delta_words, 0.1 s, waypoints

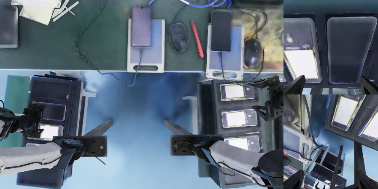R 415 628 18, -30 93 20, 31 29 -90, 91. L -433 815 -84, 3 100 0, 12 0 99, 92. Camera 705, 2 100 3, 100 -2 0

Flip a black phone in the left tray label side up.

R left 18 up 18 away 8 tipaway 2 tipleft 3 open 1 L left 4 down 4 away 16 tipaway 1 tipleft 1 open 1
